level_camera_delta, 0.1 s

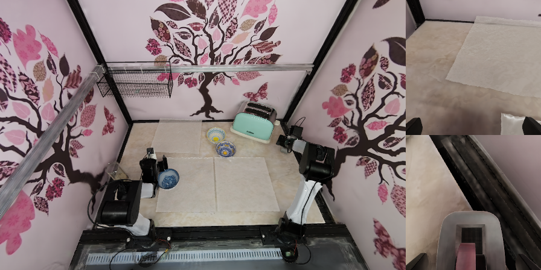R 559 850 654, 33 73 59, 87 1 -49, 84. L -268 797 503, -17 37 91, 99 2 17, 93. Camera 880, 0 76 65, 100 -1 0

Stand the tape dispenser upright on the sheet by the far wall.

R500504500501498498499
